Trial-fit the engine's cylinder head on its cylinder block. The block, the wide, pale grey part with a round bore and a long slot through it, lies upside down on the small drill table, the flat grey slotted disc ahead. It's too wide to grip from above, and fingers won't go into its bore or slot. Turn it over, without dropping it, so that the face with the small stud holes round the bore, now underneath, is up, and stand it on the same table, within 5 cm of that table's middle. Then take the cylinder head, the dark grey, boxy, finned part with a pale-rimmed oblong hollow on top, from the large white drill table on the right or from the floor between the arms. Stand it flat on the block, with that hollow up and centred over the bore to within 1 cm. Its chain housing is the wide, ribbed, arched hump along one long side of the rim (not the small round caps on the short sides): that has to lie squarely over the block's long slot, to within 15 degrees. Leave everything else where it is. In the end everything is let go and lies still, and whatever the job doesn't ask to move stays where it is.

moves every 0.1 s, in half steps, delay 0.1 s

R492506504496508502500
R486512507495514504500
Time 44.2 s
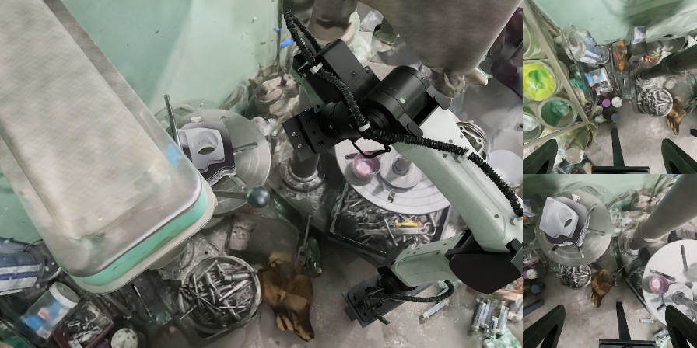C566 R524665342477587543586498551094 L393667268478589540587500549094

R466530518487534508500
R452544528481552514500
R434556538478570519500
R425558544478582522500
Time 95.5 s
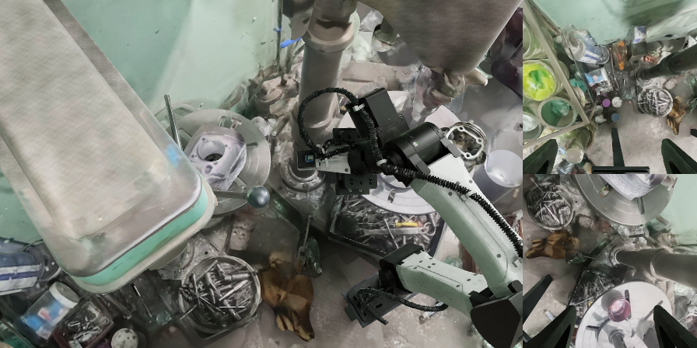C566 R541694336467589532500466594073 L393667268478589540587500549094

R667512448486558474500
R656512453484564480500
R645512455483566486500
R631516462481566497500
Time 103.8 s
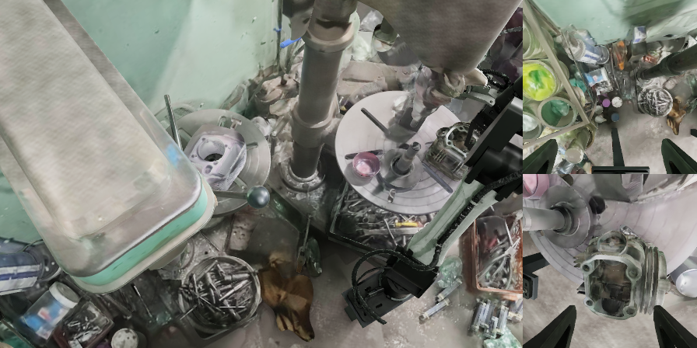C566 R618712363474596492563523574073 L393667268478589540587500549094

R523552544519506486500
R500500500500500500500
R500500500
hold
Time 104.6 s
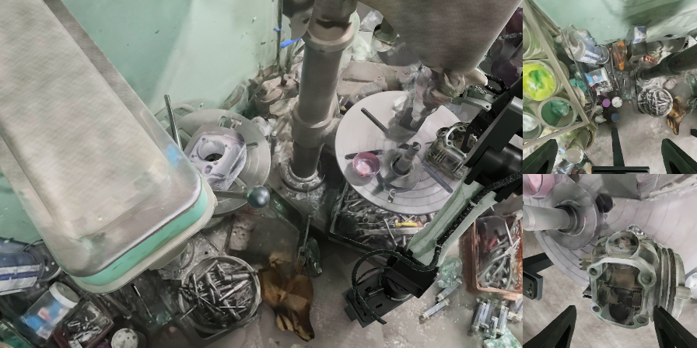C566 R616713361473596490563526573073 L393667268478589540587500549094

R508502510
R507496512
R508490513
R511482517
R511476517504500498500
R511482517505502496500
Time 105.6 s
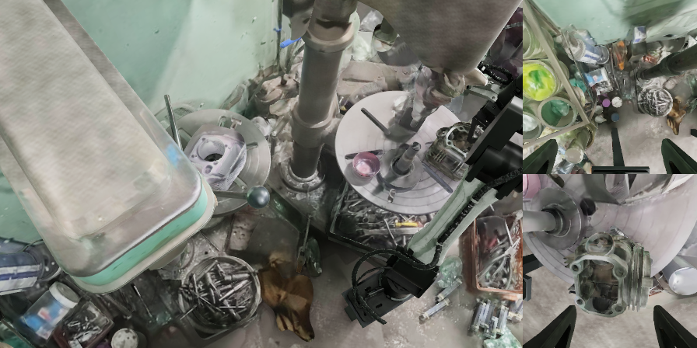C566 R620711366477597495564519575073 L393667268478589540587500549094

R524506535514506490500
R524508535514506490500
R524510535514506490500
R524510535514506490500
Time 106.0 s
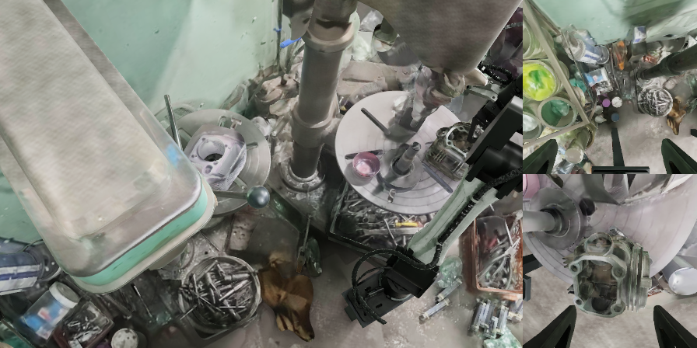C566 R620711366477597495564519575073 L393667268478589540587500549094

R524510535514506490500
R524508535514506490500
R524508535514506490500
R524506535514506490500
R524506535515504488500
R524504535515504488500
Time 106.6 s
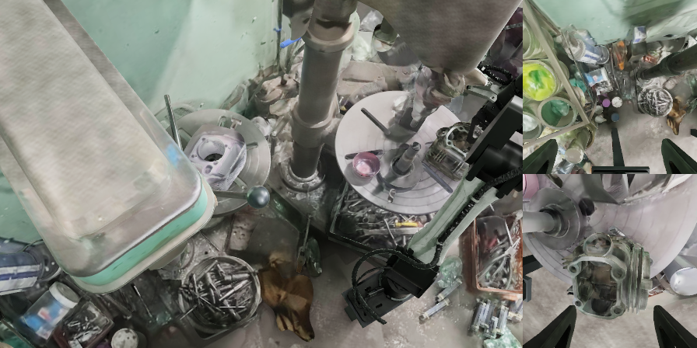C566 R620712366476597494564520574073 L393667268478589540587500549094

R524504535515504488500
R524504535515504488500
R524504535515504488500
R524504535515504488500
R521504533514502490500
R519502529513502492500
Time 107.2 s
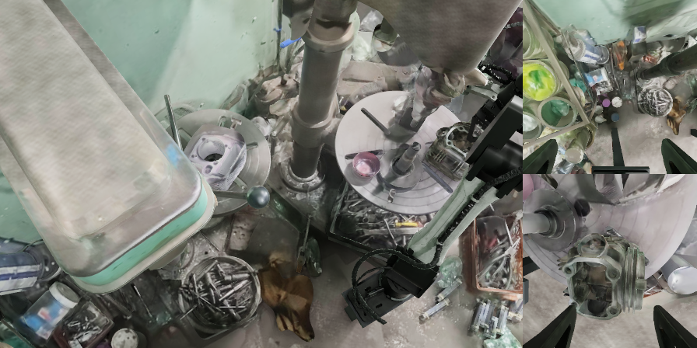C566 R621712367478597496565518574073 L393667268478589540587500549094

R514502522509502494500
R511502517508500496500
R510502514508500496500
R508500513507500497500
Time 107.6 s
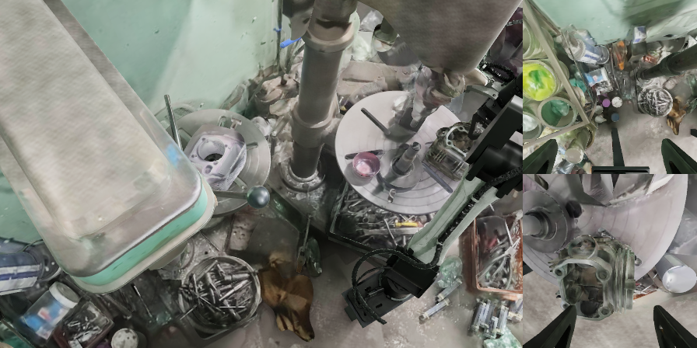C566 R622712369479598499566515573073 L393667268478589540587500549094

R507500512505500496500
R508500510505500496500
R508500510505500496500
R508500510505500496500
R508500510505500496500
R508500510505500496500
R506500509
R504500508
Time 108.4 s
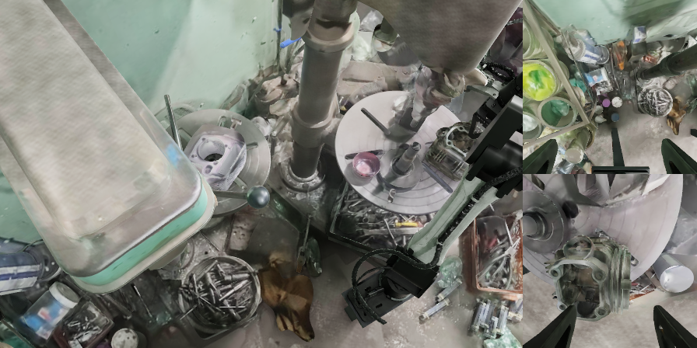C566 R623712370480598500566513574073 L393667268478589540587500549094

R502500504
hold
hold
hold
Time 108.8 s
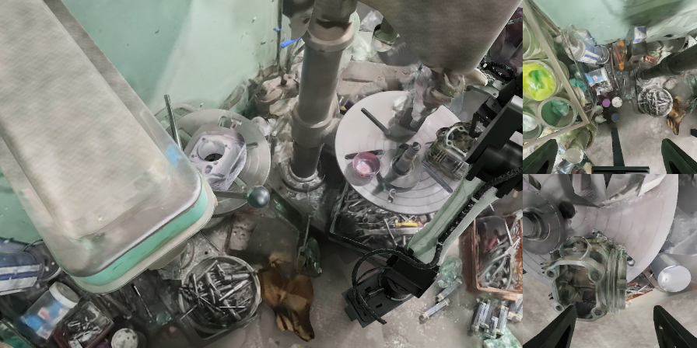C566 R623712370481598501566512574073 L393667268478589540587500549094

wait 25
R500502500
R497508501
R496516502
R495522504502500501500
R495520504
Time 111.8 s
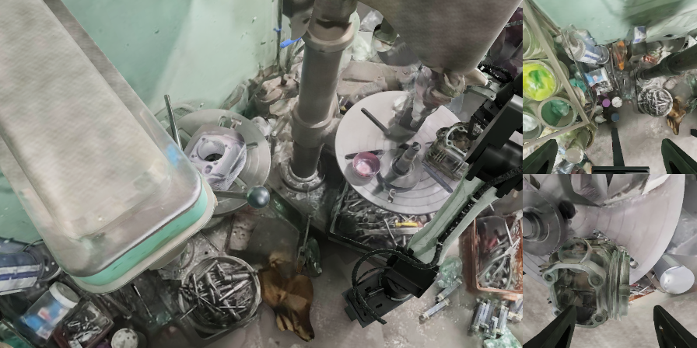C566 R622715370480598500566514574073 L393667268478589540587500549094

R495520504
R495516504
R497512505506502499500
R497504508507502497500
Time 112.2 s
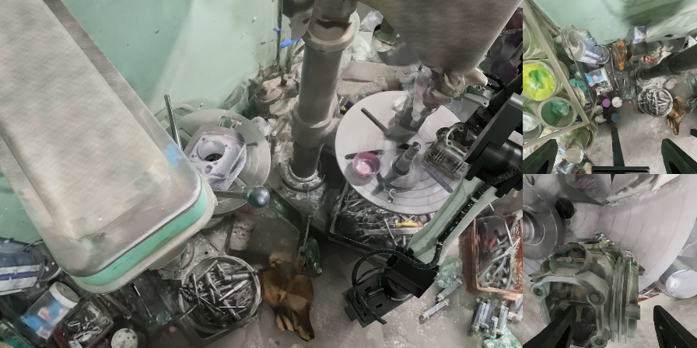C566 R621720369479598498566516573073 L393667268478589540587500549094

R499498509508502496500
R499492509508500496500
R500486507507500497500
R503484507507500497500
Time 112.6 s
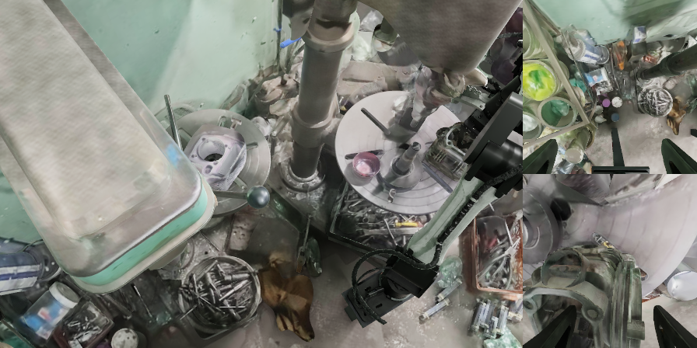C566 R620723369479598498566516573073 L393667268478589540587500549094

R502484504507500497500
R502484504506500499500
R502484504506500499500
R502484504
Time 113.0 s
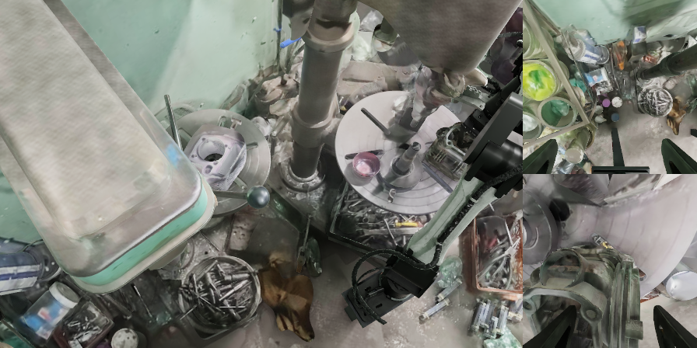C566 R620723369480598499566515573073 L393667268478589540587500549094

R502486504
R502486504
R502486504
R502484504
R502486504
R502486504
R502486504
R502486504
R502486504
R502486504
R501490503
R501494503
R501498503
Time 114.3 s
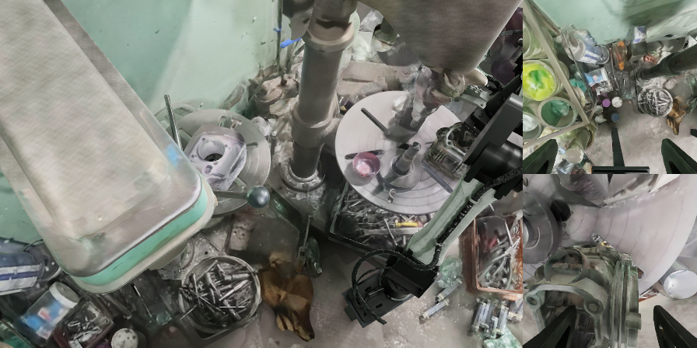C566 R620721369481598500567513573073 L393667268478589540587500549094

hold
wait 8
R501498503502500501460
R501498503502500501460
R501498503500500500460
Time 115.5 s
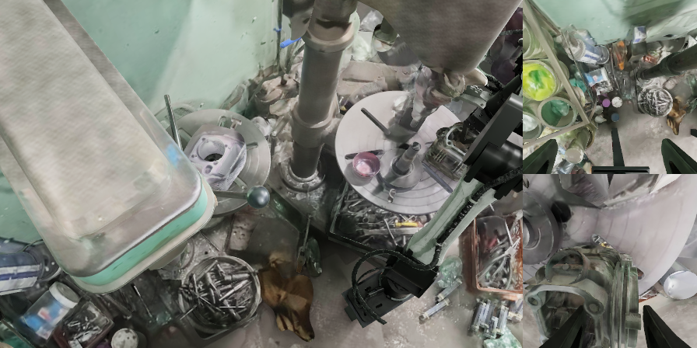C566 R620721370480598501567513573044 L393667268478589540587500549094

R497498498499500502466
R497498498499500502467
R496500495499500502467
R496500495499500502468
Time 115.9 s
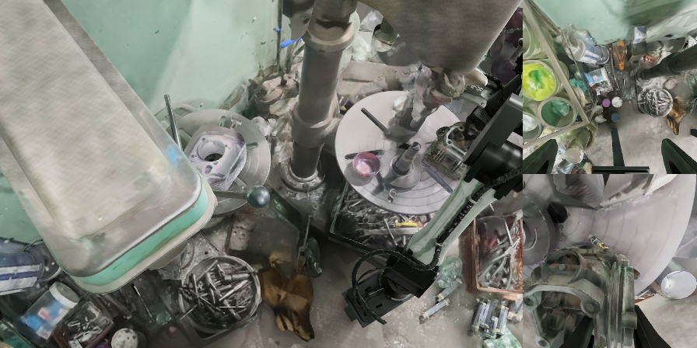C566 R621721370481598502567512574033 L393667268478589540587500549094

R496488495
R496478495
R496456495
R496434495
R495418489
R489416476495500504490
R488422461495500504490
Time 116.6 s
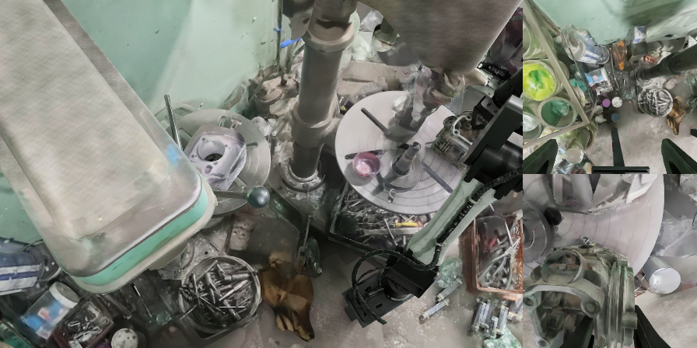C566 R623713374485599507567505574033 L393667268478589540587500549094

R489422452496500502490
R493424452499500502490
R496418459504500498490
R495428468
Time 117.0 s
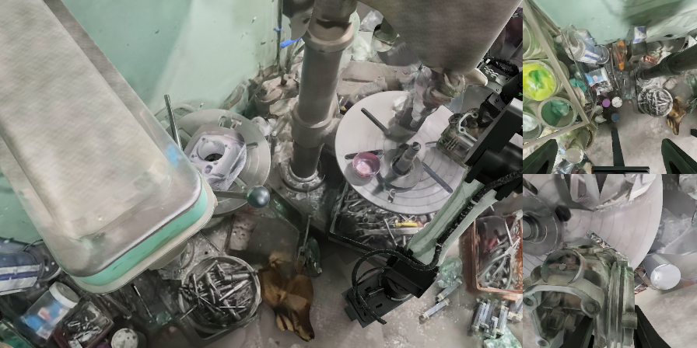C566 R624708371484599506567506574033 L393667268478589540587500549094

R489442473
R486456474
R487462477
R487462477
